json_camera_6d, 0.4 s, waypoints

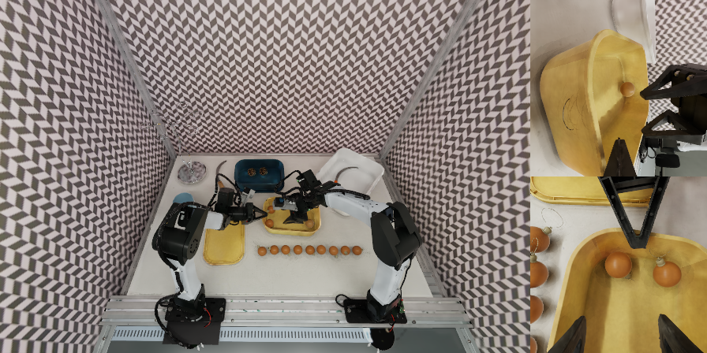R 81 160 888, -61 49 62, -8 -82 57, 57. L -3 158 907, 94 8 34, 34 -45 -83, 0. Camera 882, 0 -63 -78
{"right": {"position": [0.081, 0.160, 0.888], "rotation": [-0.788, -0.298, -0.539, -0.078, -0.820, 0.568], "gripper": 0.057}, "left": {"position": [-0.003, 0.158, 0.907], "rotation": [-0.088, -0.892, 0.443, 0.336, -0.445, -0.830], "gripper": 0.000}}

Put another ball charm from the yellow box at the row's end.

{"right": {"position": [0.076, 0.149, 0.888], "rotation": [-0.780, -0.298, -0.551, -0.068, -0.834, 0.547], "gripper": 0.058}, "left": {"position": [-0.006, 0.167, 0.914], "rotation": [-0.099, -0.877, 0.471, 0.363, -0.473, -0.803], "gripper": 0.000}}
